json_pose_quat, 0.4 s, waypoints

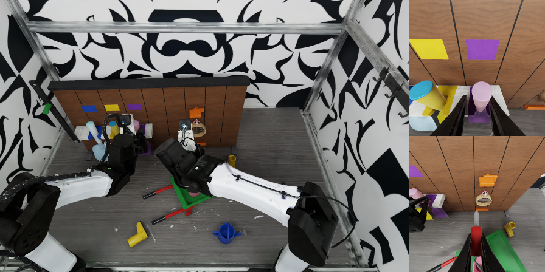R 339 -17 238, 86 3 -51, 4 -100 0, 16. L 446 176 191, 98 6 -21, 6 -100 2, 40. Camera -127 -58 870, 63 -2 -78, 0 -100 2
{"right": {"position": [0.339, -0.017, 0.238], "rotation": [0.008, -0.868, -0.018, -0.496], "gripper": 0.016}, "left": {"position": [0.446, 0.176, 0.191], "rotation": [0.011, -0.777, -0.031, -0.629], "gripper": 0.040}}

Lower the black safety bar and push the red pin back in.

{"right": {"gripper": 0.002}, "left": {"position": [0.401, 0.192, 0.219], "rotation": [-0.003, -0.773, -0.036, -0.633]}}
